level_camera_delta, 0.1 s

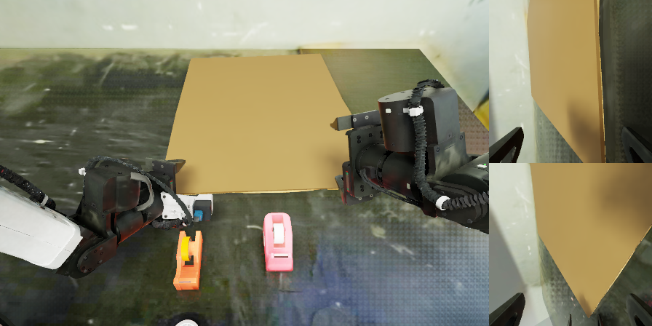R 165 356 360, -23 55 80, 16 83 -53, 94. L -136 463 375, 39 44 81, -3 88 -47, 94. Camera 515, -1 73 68, 100 1 0

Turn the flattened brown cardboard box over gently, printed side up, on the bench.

R500500500 L492514496494497500501
